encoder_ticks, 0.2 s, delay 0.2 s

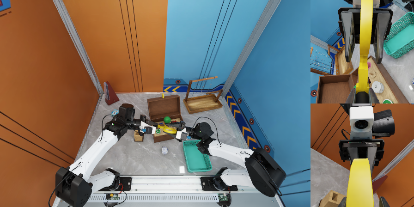R joints 37 75 31 57 -45 -34, 215 4 275, 14 98 14, 72 -19 67, 39. L joints -23 67 57 -26 53 76, 234 58 269, 13 -93 -35, -73 15 -67, 16. Camera -127 59 879, 65 1 -76, 0 -100 -1
2465,2902,2395,2696,1539,1657,39,1781,2811,2699,1749,2655,2918,16

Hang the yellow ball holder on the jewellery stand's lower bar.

2465,2902,2395,2695,1539,1656,0,1781,2811,2699,1749,2655,2918,0
